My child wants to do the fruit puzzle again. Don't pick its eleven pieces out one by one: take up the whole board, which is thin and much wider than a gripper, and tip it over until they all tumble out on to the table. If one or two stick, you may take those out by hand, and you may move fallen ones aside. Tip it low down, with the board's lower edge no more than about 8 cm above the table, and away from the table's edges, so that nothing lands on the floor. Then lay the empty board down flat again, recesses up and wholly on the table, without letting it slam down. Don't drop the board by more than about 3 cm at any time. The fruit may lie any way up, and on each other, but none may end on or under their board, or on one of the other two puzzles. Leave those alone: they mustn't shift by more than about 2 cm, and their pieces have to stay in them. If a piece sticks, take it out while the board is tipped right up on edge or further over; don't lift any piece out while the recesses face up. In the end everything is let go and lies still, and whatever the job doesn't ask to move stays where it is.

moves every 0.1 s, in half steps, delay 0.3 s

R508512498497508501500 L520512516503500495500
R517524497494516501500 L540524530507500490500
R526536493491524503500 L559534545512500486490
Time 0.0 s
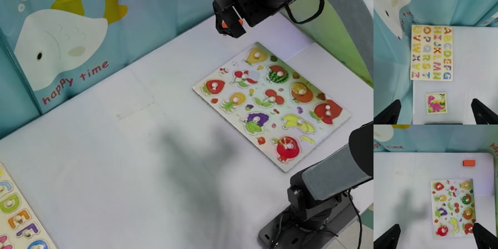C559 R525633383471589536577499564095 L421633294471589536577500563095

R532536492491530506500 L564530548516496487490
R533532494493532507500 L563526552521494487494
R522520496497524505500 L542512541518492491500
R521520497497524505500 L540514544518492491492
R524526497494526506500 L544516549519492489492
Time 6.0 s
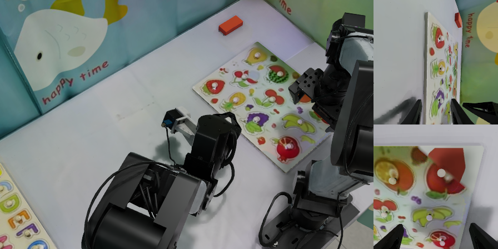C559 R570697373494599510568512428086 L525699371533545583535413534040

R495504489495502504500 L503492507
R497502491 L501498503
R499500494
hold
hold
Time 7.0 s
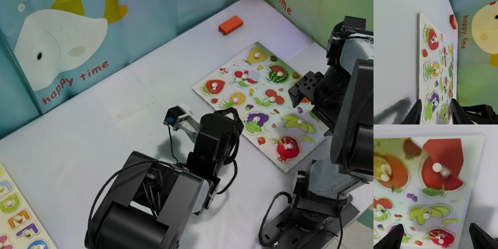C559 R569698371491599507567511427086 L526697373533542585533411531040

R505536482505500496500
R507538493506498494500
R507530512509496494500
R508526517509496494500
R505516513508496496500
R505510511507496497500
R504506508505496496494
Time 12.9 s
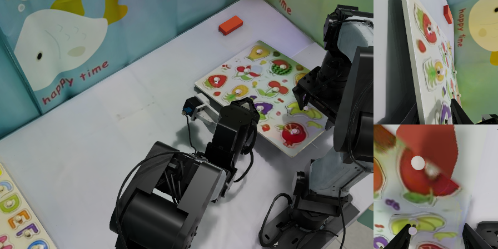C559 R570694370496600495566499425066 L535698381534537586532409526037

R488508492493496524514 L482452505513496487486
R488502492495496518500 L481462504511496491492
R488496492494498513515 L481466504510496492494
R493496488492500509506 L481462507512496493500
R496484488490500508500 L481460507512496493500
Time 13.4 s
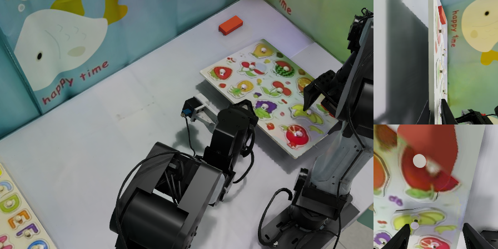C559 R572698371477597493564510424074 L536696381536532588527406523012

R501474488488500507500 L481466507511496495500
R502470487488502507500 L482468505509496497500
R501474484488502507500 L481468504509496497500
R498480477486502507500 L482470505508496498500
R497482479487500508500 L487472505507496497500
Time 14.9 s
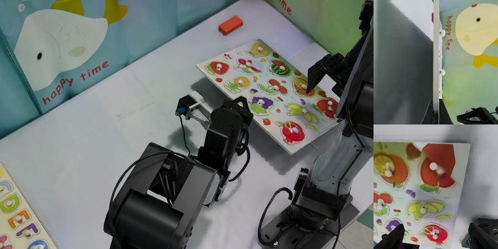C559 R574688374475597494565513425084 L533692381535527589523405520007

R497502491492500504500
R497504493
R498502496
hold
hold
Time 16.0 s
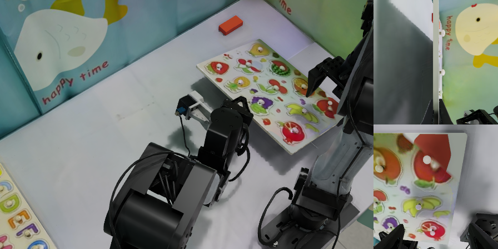C559 R573689372472595490564511424084 L533692381535527589524405520007

R494530508505504496500
R496520507
R495514504
R496510502501502498494
R496510499501500498494
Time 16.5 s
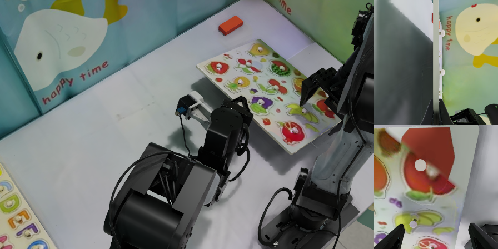C559 R571696371471595491562511423084 L533692381535527590524405520007

R496508499500500500488
R496508499500500500488
R497508498500502500488
R497506498500502500488
R498504496500500500488
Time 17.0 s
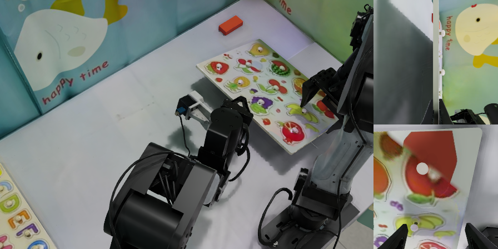C559 R571697372472596492562512423072 L533692381535527590524405520007

R501504496498500499488
R503502492497500498488
R506502492496500495488 L502496501
R508502488496500495488 L500496500
R508502488496500495488 L500496500
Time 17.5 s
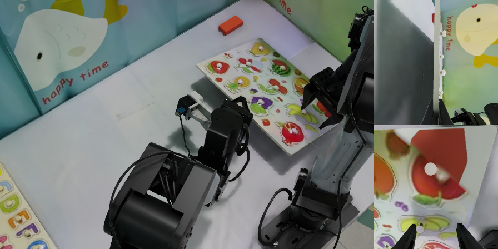C559 R570697373470595494561515422051 L533693381535528589524405520007

R508502488496500495488 L499496502
R508502488496498495488 L496496502
R508502491496498495488 L495496504
R507500493496498495488 L492496504
R506500494498498496488 L489496505
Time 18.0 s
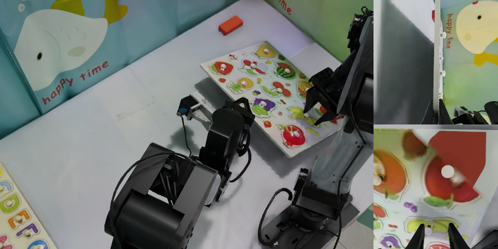C559 R569698373469595494561515422030 L534693381537528589524405520007

R506498494498498496489 L488496507
R506498494498500496491 L488496507501494498500
R507498497498500496494 L486496507501494498500
R506500499499500497495 L486498507500494500500
R507500500499500497495 L486498507500494500500
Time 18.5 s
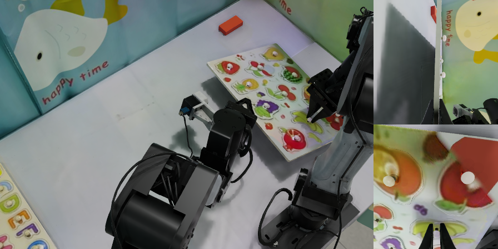C559 R569698372470595493562514423010 L535692380538527588524405519007

R506500502499500497495 L487498505500494500500
R507500500499500497504 L488496507500494500500
R507502500 L488492507500494500500
R506502499499500497540 L483492510500494500506
R506502499499500497540 L479492513500494500506
R499500504503500502533 L482496509
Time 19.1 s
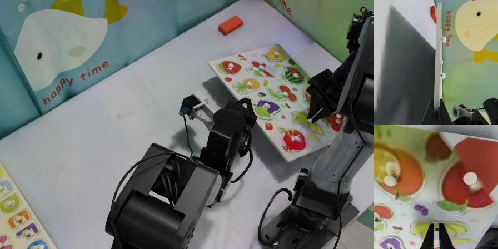C559 R569698371470595492562513423008 L535692380538527588524405519007

R481496514508502513510 L513506492497510498500
R473496518509502518506 L543514479494520498500
R470496519511502519500 L554516474494524498500
R473496518510502517512 L561518471494526498496
R474496516509502516511 L561518471494526498500
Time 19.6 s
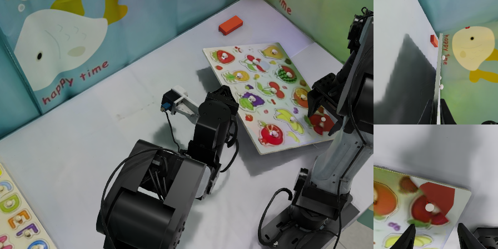C559 R574699369480597487564504423056 L524690386525524594522404519012

R480496515508502513506 L561520471493526500500
R484496513508502510500 L559522470491526499500
R489498509504502508500 L552524473491524499500
R494498506 L550524473491522499500
R497496505502500501518 L543524476492520502500
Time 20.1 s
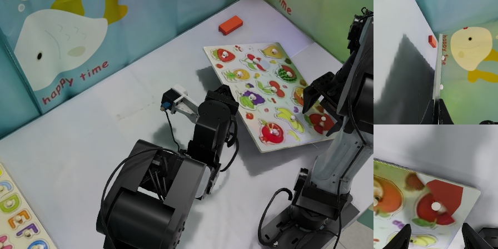C559 R572698370475596490563509423067 L524689386525523594522404518008

R499492504500500500518 L530522481492516502500
R506478506500500500510 L513522487492510502500
R509468508 L503520492493504503500
R510460509 L499518494494502501500
R510460507 L495514497
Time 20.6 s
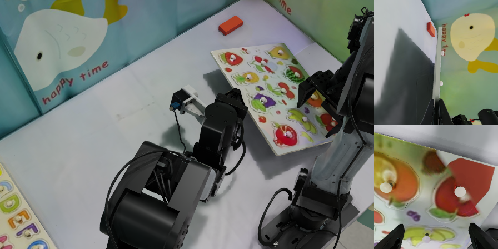C559 R570698371472596492562512423084 L530689384533524591522404517008

R507466500 L494510498
R507468497 L493508500
R507470497 L494506501
R507468500 L493504503
R509468501 L493504503
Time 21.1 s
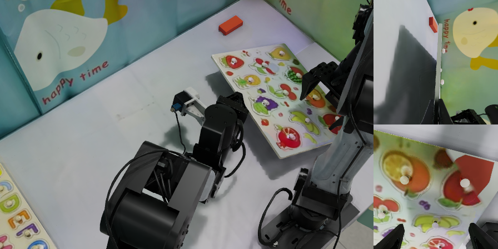C559 R571693373471595492562513423084 L531691383535526590523404518008

R507474500 L494504501
R507480500 L494504501
R506484499 L496504502
R506486499 L497502501
R506486502 L496504502
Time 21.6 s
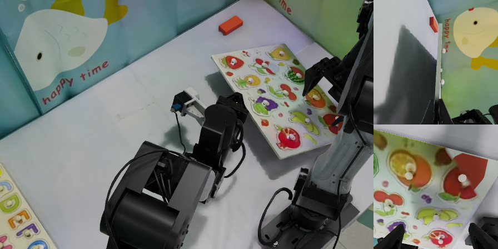C559 R572690373471595492562513423084 L531691383535526590523404518008

R506486502 L497502501
R506488502 L497502501
R504492498 L497502501
R502498497
hold
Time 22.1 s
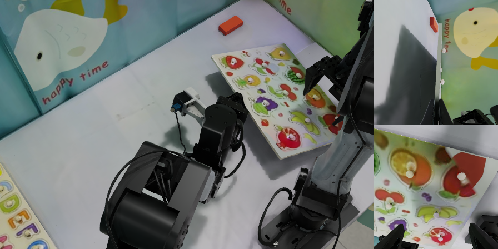C559 R572689373471595492562513423084 L531691383535526590523404519008

hold
hold
R504502505501490496494
R504502508503482492494
R506504516505468489488
R505506521506460487488
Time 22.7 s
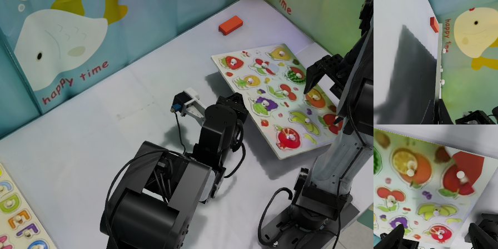C559 R572688373471595492562513423084 L531691383535526590523405519008

R505508528507452486488
R506510531507448486488
R509514533507446486488
R510514536507446486488
R512514539508446484488
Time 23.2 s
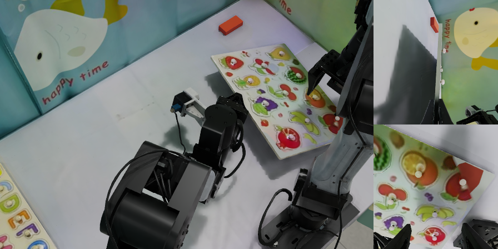C559 R573687375479597491576511436064 L531691383535526590523405519008

R511514544508446484488
R512516549508446484488
R512516554508446484488
R514518558508446484488
R514518562510446482488
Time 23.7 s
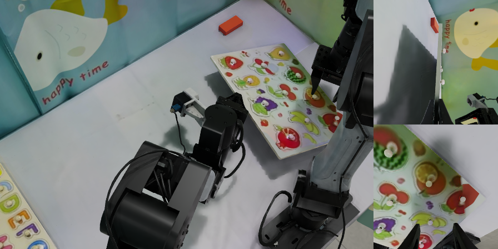C559 R575688380490599490593506464042 L531691383535526590523405519008

R515518568511446483488
R516518573511446483488
R515520578510446485488
R516524581508444484490
R512530578510444482493
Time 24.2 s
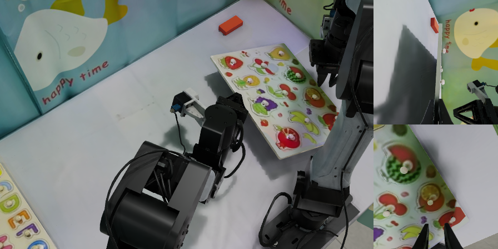C559 R577689389502600493600498495019 L531691383535526590523405519008

R512536576510444482495
R507550561510450485500
R506556548511460488500
R503560536508468491500
R499562523504474493500
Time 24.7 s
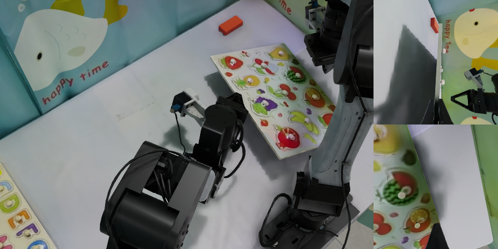C559 R580693401511599500596489526000 L531691383535526590523405519008

R497556519502478494500
R494550516502484497500
R492546512502490497500
R490544508501494498500
R491540503
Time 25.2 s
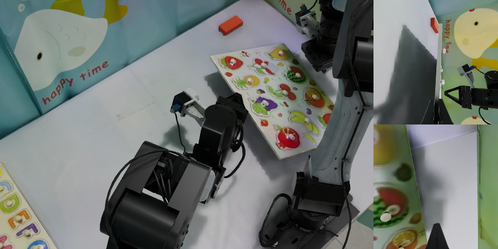C559 R582699406515599506590484541000 L531691383535526590523405519008

R487540501
R486540500
R485540497
R485536497
R488532497
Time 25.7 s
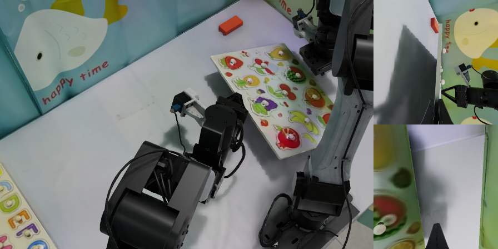C559 R582702406516598507588482543000 L531691383535526590523405519008

R490528500
R491528499
R491528496
R491526496
R492522497
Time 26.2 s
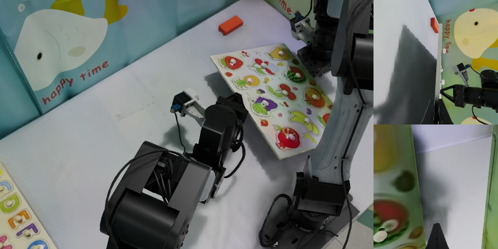C559 R581704406516598508588482544000 L531691383535526590523405519008

R496514499
R499506502
R498506499
R498506499
R498506499
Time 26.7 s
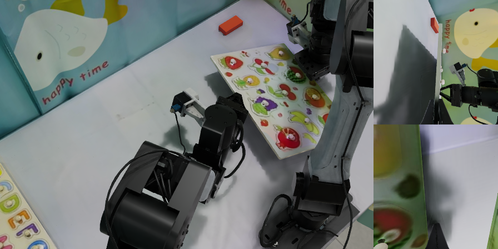C559 R580707406516598507587482545000 L531691383535526590523405519008

R498506499
R498504499
R498506499
R498504499
R498504499
R501504498
R495504497
R492502494
R490504493
R488506492
R488506492 L502496501507502504500
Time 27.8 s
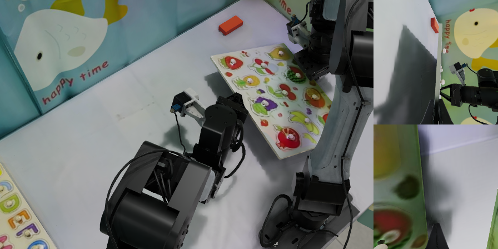C559 R580707406517598507588482545000 L531691383535526590523405519008

R488506492 L504490501516504508500
R488506492 L509492504513512506505
R488506492497498505500 L513496506509522504505
R488506492497498505500 L519498508503530502500
R488506492497498505500 L524498511501538503500
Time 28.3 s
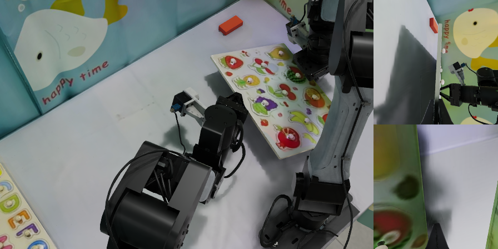C559 R580706406519598507587480544000 L531691383535525590524404517008

R488506492497498505500 L524494514499540502500
R488506492497498505500 L525496512499540502500
R488506492497498505500 L521504505499532502500
R488506492497498505500 L518510498499524504500
R488506492497498505500 L518510495499518504500
